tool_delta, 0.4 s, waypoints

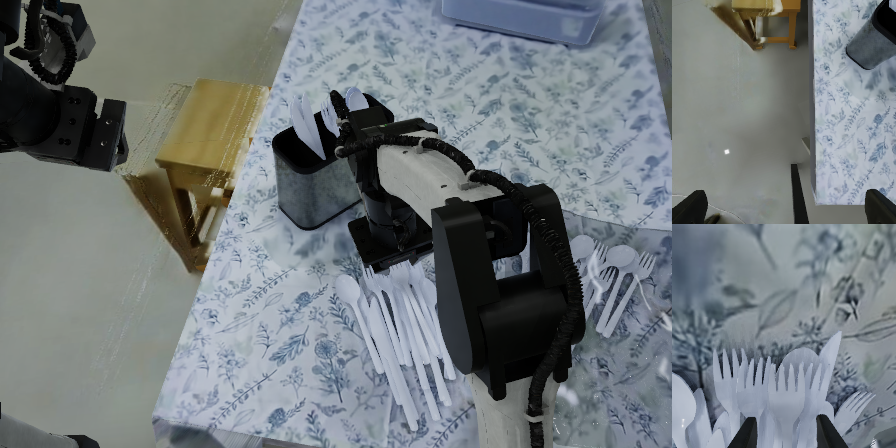R 83 732 526, 14 98 13, 94 -17 30, 34. L -265 475 488, 7 88 47, 98 2 -18, 94. Camera 777, 0 78 63, 100 0 0

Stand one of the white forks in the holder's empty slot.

R501498518503499500499
